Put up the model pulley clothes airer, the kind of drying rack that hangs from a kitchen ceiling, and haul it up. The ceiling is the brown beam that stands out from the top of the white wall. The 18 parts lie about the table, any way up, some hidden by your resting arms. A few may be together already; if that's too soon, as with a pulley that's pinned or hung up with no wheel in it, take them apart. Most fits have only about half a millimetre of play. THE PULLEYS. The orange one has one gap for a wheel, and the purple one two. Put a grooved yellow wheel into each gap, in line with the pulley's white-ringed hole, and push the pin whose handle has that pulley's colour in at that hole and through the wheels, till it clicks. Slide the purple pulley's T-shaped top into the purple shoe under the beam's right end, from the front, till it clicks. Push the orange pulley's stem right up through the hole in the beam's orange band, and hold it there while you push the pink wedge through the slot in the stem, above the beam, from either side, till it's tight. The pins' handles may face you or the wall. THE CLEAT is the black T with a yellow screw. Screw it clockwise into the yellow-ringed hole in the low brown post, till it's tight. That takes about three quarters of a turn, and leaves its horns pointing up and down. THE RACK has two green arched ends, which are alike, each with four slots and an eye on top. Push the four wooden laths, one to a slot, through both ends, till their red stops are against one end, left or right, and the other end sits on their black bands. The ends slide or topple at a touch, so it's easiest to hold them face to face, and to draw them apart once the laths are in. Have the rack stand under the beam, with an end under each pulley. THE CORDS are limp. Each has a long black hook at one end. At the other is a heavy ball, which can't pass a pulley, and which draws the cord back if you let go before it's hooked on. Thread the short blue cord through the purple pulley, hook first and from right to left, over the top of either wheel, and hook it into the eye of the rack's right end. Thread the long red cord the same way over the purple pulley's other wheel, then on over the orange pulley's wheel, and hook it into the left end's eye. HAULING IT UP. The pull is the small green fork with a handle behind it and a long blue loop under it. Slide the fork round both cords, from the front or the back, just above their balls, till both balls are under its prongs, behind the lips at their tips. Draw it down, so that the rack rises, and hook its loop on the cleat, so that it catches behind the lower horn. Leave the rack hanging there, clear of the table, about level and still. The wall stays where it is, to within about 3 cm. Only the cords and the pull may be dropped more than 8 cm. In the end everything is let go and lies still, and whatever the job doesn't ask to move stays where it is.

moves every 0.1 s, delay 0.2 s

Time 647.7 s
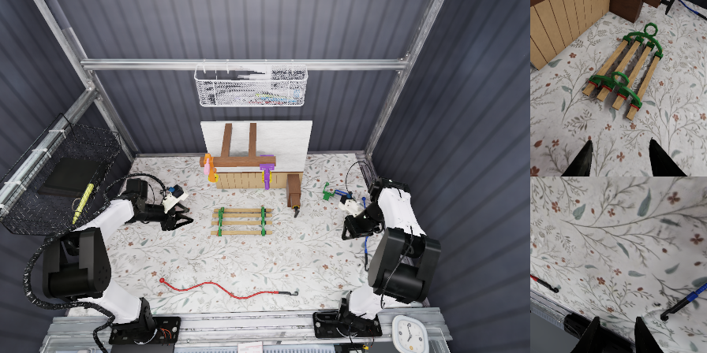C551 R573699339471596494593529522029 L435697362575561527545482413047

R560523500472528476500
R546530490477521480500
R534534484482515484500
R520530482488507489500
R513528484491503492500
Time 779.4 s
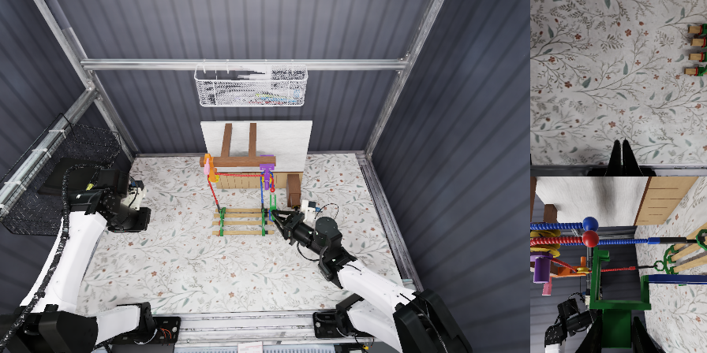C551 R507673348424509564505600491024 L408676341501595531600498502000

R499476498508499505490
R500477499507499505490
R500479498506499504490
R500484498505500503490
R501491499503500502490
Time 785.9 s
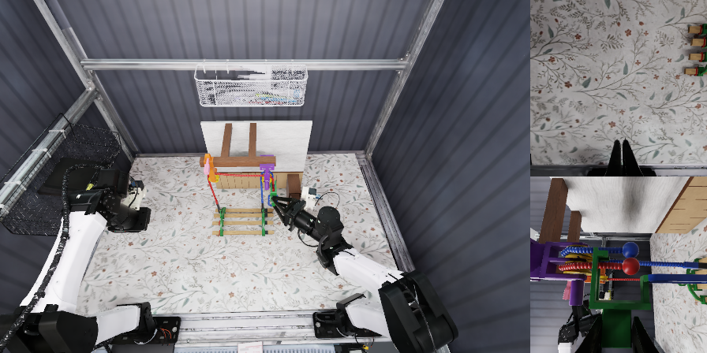C551 R508665356423498563499600502024 L408676341501595531600498502000

R498506507
R499508508
R499509508
R499509509
R499508508
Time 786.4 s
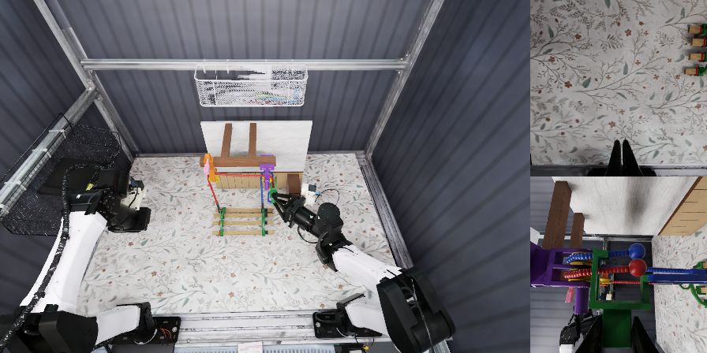C551 R508665359422499563499600501024 L408676341501595531600498502000

R499505507
R499501506
R499499504
R499499503
R499502502
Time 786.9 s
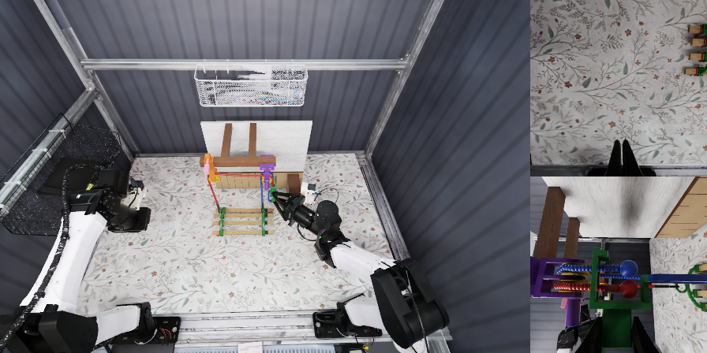C551 R507665361423499563499600501024 L408676341501595531600498502000

R499504502
R499504502
R499504501
R499504501
R500503501
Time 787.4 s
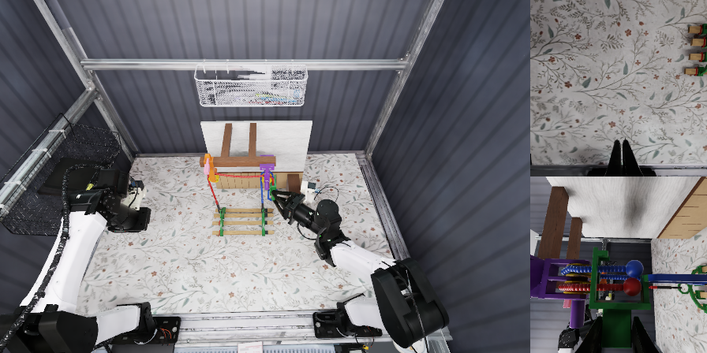C551 R507665361422499563499600501024 L408676341501595531600498502000

R500503501
hold
hold
hold
hold
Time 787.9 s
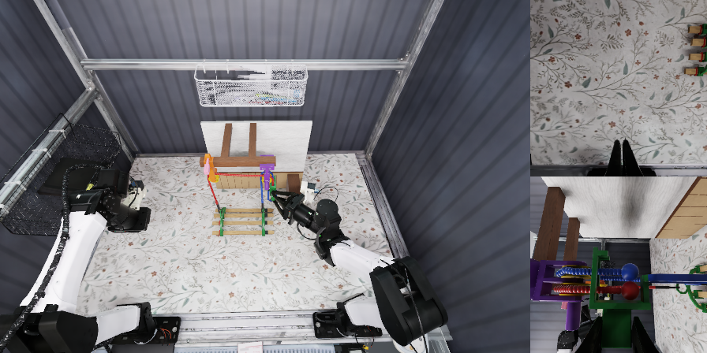C551 R507666362422500563500600500024 L408676341501595531600498502000

R500501500
R500502500
R500505500
R500506500
R500508499
R500510498
R501512497
R501514496
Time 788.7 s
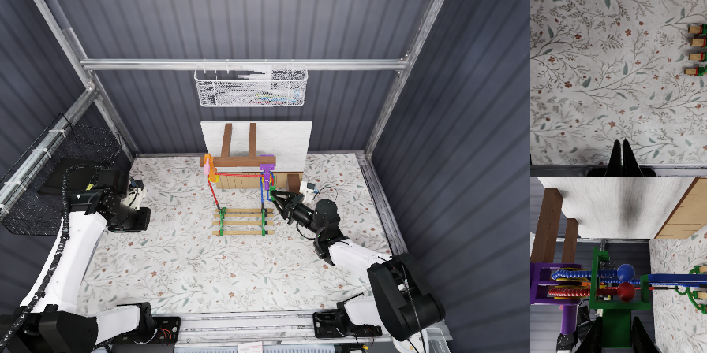C551 R507667362422499563499600500024 L408676341501595531600498502000

R501516496
R501516496
R501514495
R502513495
R502512495
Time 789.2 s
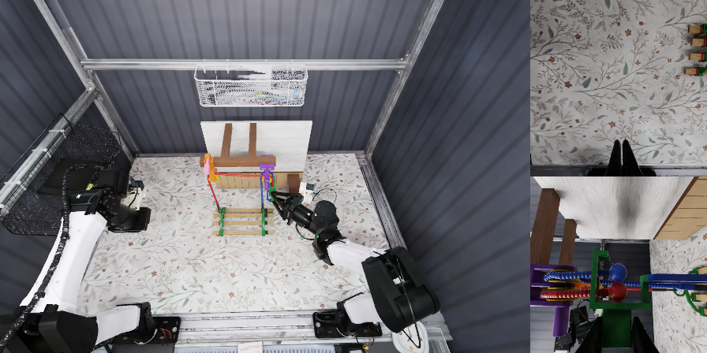C551 R507669363422498563499600501024 L408676341501595531600498502000

R501511495
R502511495
R502510495
R502511495
R502511495
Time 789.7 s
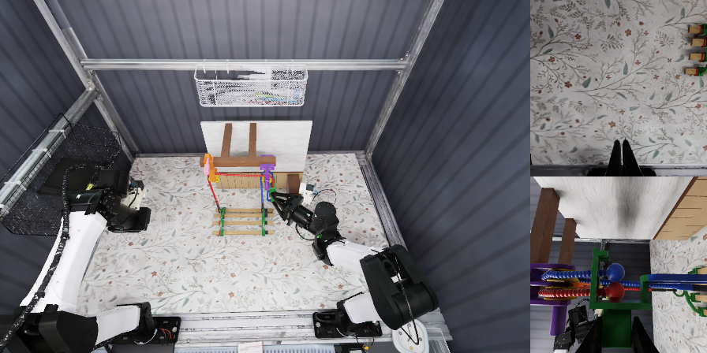C551 R507669363422498563499600502024 L408676341501595531600498502000

R501509496
R501504498
hold
hold
hold
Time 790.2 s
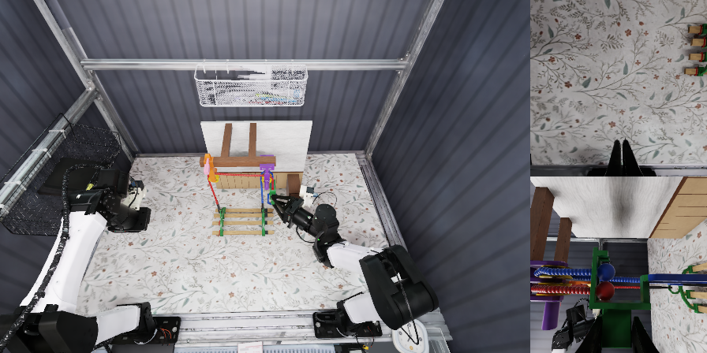C551 R507671362422499563499600501024 L408676341501595531600498502000

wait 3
R500503500
R500504500
R500505500
R499507501
R499509501
R499512501
R504515500
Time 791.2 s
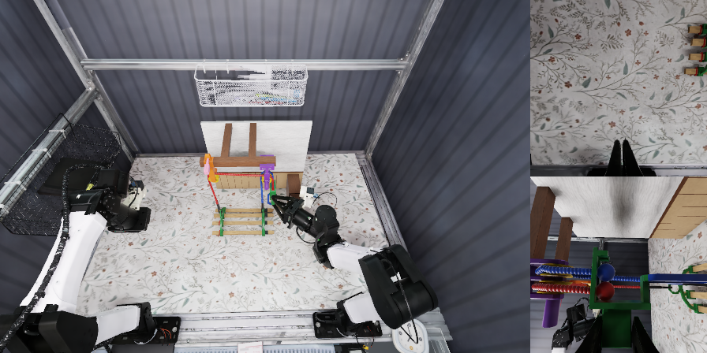C551 R507672362422498563499600502024 L408676341501595531600498502000

R508519499496500499490
R511520498495500500490
R510521498494500500490
R510523497493499501490
R512523497493499501490
